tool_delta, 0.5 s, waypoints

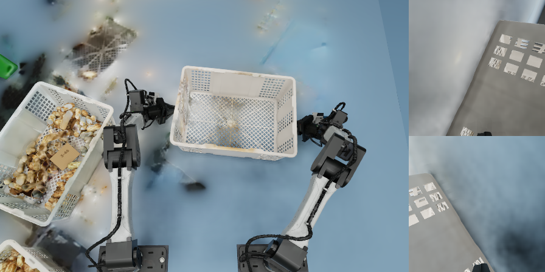R 390 1028 459, -56 60 57, 26 78 -56, 0. L -114 1016 522, 82 42 39, 27 -88 39, 0. Camera 1059, 1 93 36, 100 -1 0

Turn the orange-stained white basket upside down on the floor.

R499499498500500500500 L500500500500500500500
